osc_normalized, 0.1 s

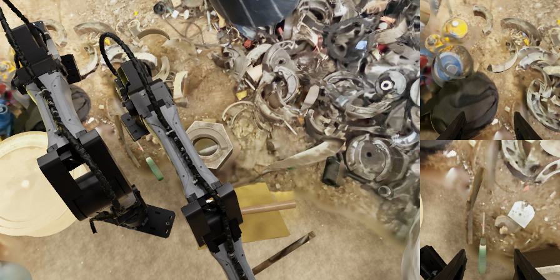R 172 318 111, -5 33 -94, 97 -22 -13, 56. L 135 549 178, 29 55 -79, 86 -50 -3, 56. Camera -5 -50 928, 29 24 -93, 64 -77 0

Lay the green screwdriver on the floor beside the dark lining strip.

done
